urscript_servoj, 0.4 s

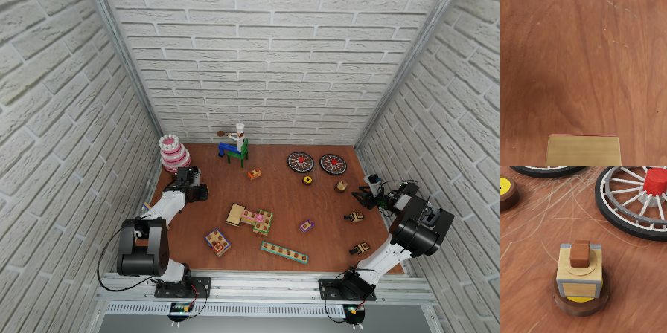R joints -39 107 61 -18 -57 -60, 387 -440 77, 71 49 -50, 57 -82 0, 49. L joints 0 86 50 -22 11 -9, 363 274 78, 52 -18 -83, 4 -97 23, 31. Camera -115 67 889, 62 0 -79, 1 -100 1
servoj([-0.6878, 1.8703, 1.0628, -0.3075, -0.9989, -1.0556]) # right
rq_move(119) # right
servoj([0.0035, 1.4973, 0.8704, -0.3774, 0.1835, -0.1494]) # left
rq_move(170) # left

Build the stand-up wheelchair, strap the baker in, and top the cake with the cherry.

rq_move(118) # right
servoj([-0.0219, 1.4703, 1.0154, -0.8727, 0.1899, -0.3626]) # left
rq_move(255) # left
